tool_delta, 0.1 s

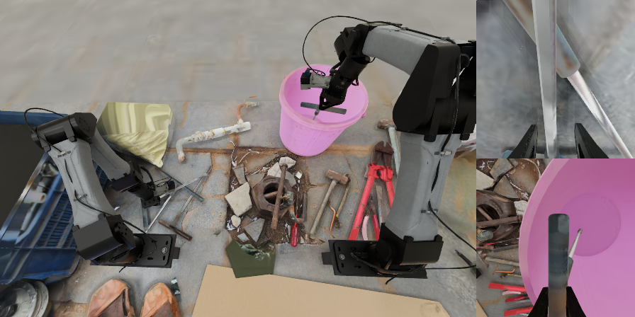R 278 514 481, -14 99 6, 40 0 92, 19. L -409 840 240, 2 100 -1, 45 -2 -89, 39. Camera 863, -4 88 47, 100 4 0

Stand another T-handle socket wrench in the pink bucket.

R501505498499500498481 L503497501501502500499
